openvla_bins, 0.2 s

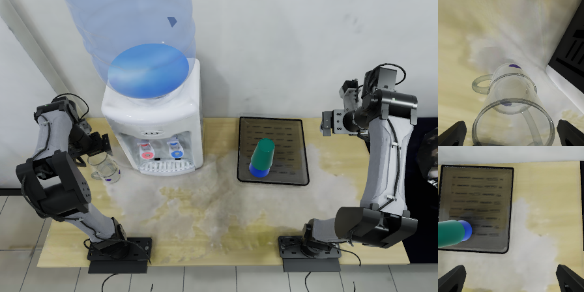R 352 -54 766, 0 10 99, 100 2 0, 92. L -418 40 891, 8 50 86, 91 -38 14, 92. Camera 916, 1 -54 -84

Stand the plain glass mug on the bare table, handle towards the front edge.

128 128 128 128 128 128 255 128 133 135 120 131 127 255
